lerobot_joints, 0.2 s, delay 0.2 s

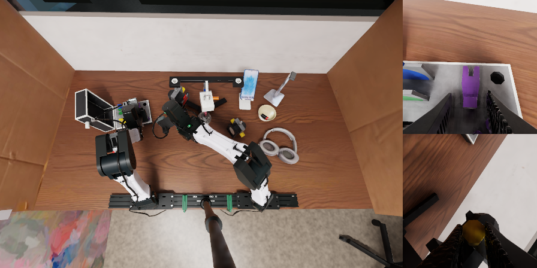R joints 50 118 93 -11 21 -100, 422 155 182, 76 34 -55, 29 59 76, 22. L joints 12 113 49 30 -1 -1, 466 366 45, 79 21 -57, 25 -97 0, 37. Camera 26 39 902, 33 -2 -94, 0 -100 2
{"right_j1.pos": 50.4, "right_j2.pos": 118.1, "right_j3.pos": 93.3, "right_j4.pos": -11.3, "right_j5.pos": 21.3, "right_j6.pos": -99.7, "right_grip.pos": 24, "left_j1.pos": 12.4, "left_j2.pos": 113.2, "left_j3.pos": 48.6, "left_j4.pos": 29.6, "left_j5.pos": -0.6, "left_j6.pos": -1.0, "left_grip.pos": 41}

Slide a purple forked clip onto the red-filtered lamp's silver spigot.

{"right_j1.pos": 50.4, "right_j2.pos": 118.1, "right_j3.pos": 93.3, "right_j4.pos": -11.3, "right_j5.pos": 21.3, "right_j6.pos": -99.7, "right_grip.pos": 0, "left_j1.pos": 12.3, "left_j2.pos": 112.6, "left_j3.pos": 48.6, "left_j4.pos": 28.9, "left_j5.pos": -0.4, "left_j6.pos": -0.5, "left_grip.pos": 0}
